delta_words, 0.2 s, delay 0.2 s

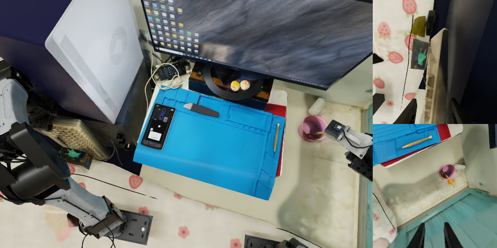R 412 583 164, 9 92 38, 58 -36 73, 26. L -429 713 292, -12 99 0, 4 0 100, 44. Camera 807, 0 93 38, 100 0 0

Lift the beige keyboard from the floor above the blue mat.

R right 0 tipaway 0 open 1 L right 3 down 22 tipaway 0 close 1
